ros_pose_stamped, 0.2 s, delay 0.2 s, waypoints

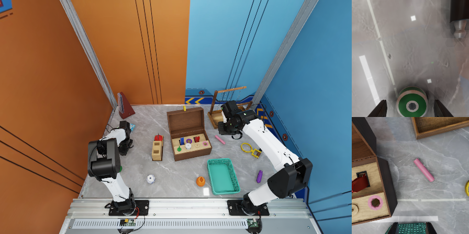R 340 -206 208, 40 0 -92, -1 -100 0, 30. L 317 403 21, 7 29 -95, 97 -26 -1, 52. Camera -127 59 879, 65 1 -76, 0 -100 -1
right_pose: {position: {x: 0.3399, y: -0.2060, z: 0.2081}, orientation: {x: 0.979, y: -0.003, z: 0.205, w: 0.001}}
right_gripper: {position: 0.0302}
left_pose: {position: {x: 0.3174, y: 0.4032, z: 0.0206}, orientation: {x: -0.785, y: -0.600, z: -0.116, w: 0.097}}
left_gripper: {position: 0.0519}

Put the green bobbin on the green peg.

right_pose: {position: {x: 0.3403, y: -0.2078, z: 0.2133}, orientation: {x: 0.977, y: 0.001, z: 0.215, w: 0.001}}
right_gripper: {position: 0.0301}
left_pose: {position: {x: 0.3186, y: 0.4056, z: 0.0158}, orientation: {x: -0.785, y: -0.601, z: -0.123, w: 0.090}}
left_gripper: {position: 0.0525}
